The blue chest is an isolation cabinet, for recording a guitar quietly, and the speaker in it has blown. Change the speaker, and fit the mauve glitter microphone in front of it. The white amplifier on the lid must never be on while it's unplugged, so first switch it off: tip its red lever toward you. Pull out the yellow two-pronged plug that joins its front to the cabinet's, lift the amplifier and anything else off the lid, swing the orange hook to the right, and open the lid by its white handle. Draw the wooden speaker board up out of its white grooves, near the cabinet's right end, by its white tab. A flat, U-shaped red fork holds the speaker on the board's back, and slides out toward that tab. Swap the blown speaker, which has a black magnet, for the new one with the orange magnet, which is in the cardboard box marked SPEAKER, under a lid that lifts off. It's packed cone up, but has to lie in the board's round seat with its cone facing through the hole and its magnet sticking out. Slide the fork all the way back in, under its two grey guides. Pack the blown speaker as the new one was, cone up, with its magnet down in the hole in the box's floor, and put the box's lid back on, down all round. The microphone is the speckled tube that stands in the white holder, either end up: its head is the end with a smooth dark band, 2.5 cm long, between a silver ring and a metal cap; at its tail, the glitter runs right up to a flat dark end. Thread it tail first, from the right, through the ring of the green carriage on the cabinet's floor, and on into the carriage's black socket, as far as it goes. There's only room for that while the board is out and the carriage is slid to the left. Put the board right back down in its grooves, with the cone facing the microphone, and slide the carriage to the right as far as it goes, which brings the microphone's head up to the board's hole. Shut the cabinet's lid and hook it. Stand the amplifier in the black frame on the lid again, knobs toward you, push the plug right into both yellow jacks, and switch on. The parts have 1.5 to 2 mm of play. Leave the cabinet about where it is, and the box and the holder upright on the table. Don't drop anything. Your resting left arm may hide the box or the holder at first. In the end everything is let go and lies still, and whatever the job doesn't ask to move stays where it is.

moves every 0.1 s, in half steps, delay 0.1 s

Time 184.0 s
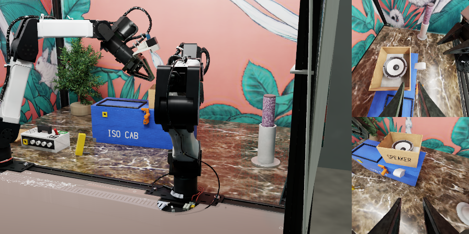C515 R508581573495558581600500507041 L487572603573567487484499401028

L524510506
L504492509
L502486510
L499488509
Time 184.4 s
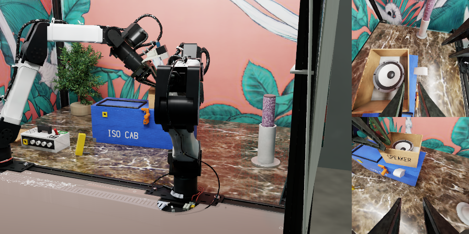C515 R508581573495558581600500507041 L490575603572568487484498401028

L498488507
L498492507
L498492505
L497494503
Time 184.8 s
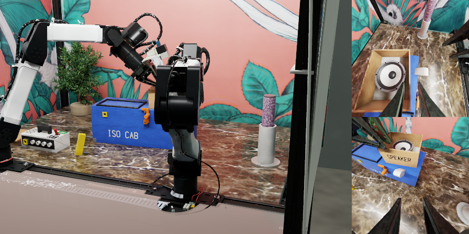C515 R508581573495558581600500507041 L490574604573568488485500401028

L497496503
L496498501
hold
hold
hold
